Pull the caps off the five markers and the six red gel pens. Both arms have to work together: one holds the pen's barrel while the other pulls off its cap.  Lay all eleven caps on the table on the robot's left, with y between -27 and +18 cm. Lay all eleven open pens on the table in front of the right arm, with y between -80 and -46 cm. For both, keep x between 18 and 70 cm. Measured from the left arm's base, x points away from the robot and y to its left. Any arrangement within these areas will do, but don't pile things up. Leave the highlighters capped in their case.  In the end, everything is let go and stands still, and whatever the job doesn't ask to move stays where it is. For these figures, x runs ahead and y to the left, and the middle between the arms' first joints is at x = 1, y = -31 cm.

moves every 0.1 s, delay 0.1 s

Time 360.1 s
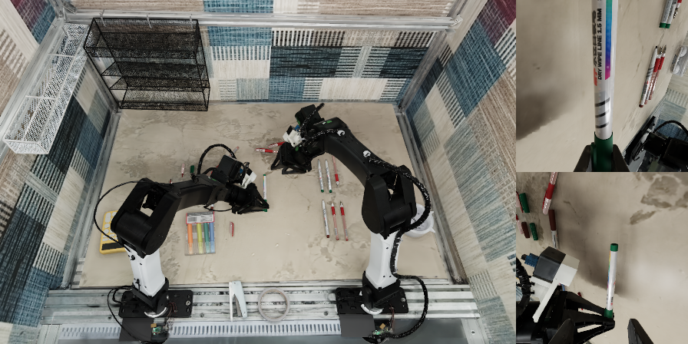C560 R517717375442581498581558499042 L509735352578562496563422507013

R492508503 L510470507507500491490
R492509503 L509473505506501492490
R493507502 L507477503506501494490
R495504502 L505485502504501496490
R497500501 L502494501
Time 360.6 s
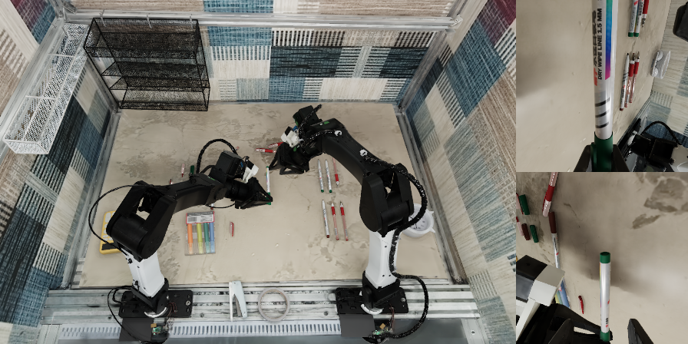C560 R515719376441581497581559498042 L511727355583556500556417503013

R499498501
L499502500
L499502501
L499502501
L499502500
L499502500
L499502501
L499502500
L500502500
hold
L500502500
L499502500
L499502500
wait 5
R498509498
R495517497
R490525496
R487532494
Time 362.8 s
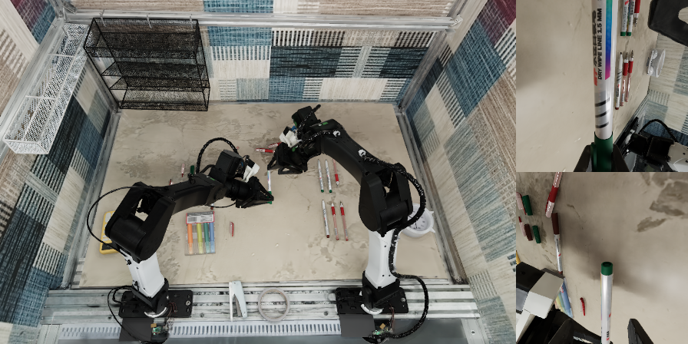C560 R514720376440580498580560499042 L512726354583555500555417502013

R486529497
R487525500
R492517503
R496512503
R499511502
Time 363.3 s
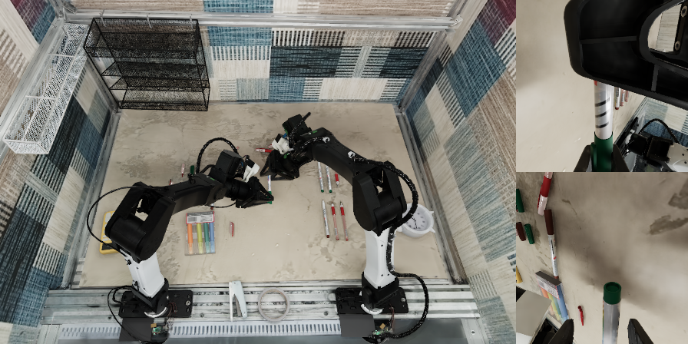C560 R508726375439579497579561500042 L512726354583555500555417502013

R501511500
R501511500500501498460
R501511499500501498460
R501511499499500498480
R498505498499499501492
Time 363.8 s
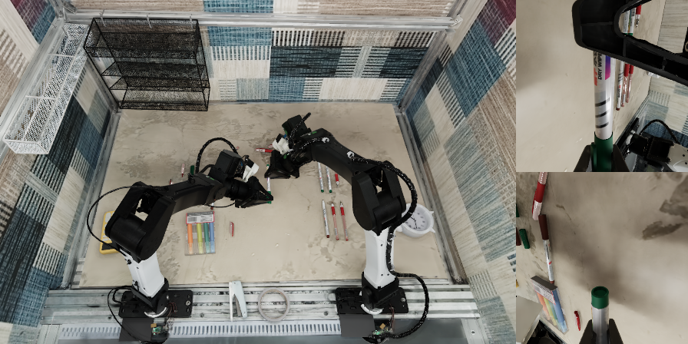C560 R509728376441581498581559499009 L511727355583556500556417502013

R498504498499500501492 L502499500
R498503498500500501492 L502498501
R499502499 L502498501
L503496501
R500498500 L503495502
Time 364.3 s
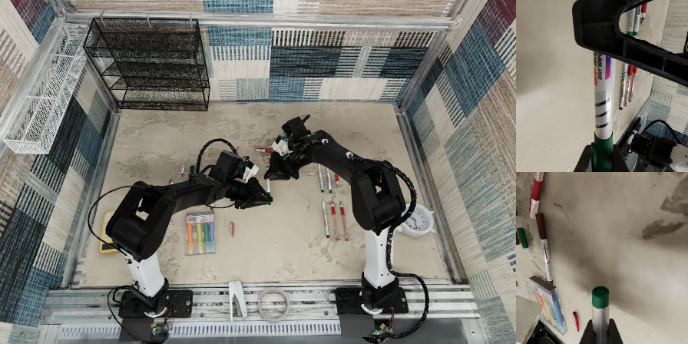C560 R509729375440580498580560499009 L511728354582557500557418503013

R501497500 L503495502
R501497503501501500492 L503495499501501498490
R501497506502502500492 L503495495500503498490
R500497514505504500492 L503496487498506498490
R500497522508506500492 L503495479495509498490
R500497533510508500492 L503495469494511498490
R500496543511509500492 L503495459493512498490
R500494553512508501492 L504494451494511498490
R499491562513508501492 L506492444495511497490
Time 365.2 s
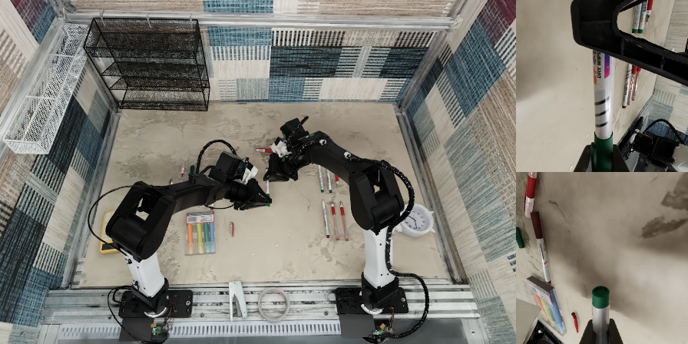C560 R508731376441581497581559498009 L510729352581558498558419504013

R507486560512506500492 L505487448496509500490
R515486545508503496492 L498487466499504505490
R544492527503500487492 L474495484499499518490
R571499515499498480492 L453504492499496530490
R594504506496498475492 L441509505499495538490
